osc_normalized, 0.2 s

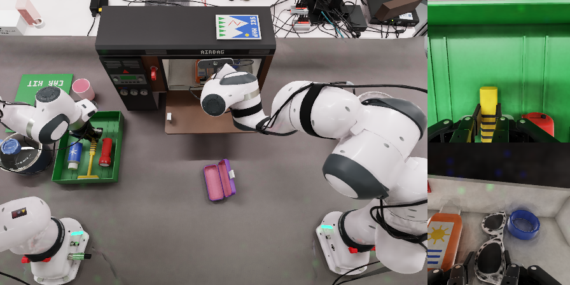R 594 -65 203, 78 -10 -62, -1 -99 14, 43. L 398 478 17, -1 -1 -100, 1 -100 1, 22. Camera -57 0 1049, 39 -4 -92, -3 -100 3

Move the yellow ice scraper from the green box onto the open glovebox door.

[0.001, 0.002, 0.003, 0.004, -0.001, 0.009, 0.45, -0.006, 0.008, 0.006, 0.000, 0.000, 0.000, 0.93]
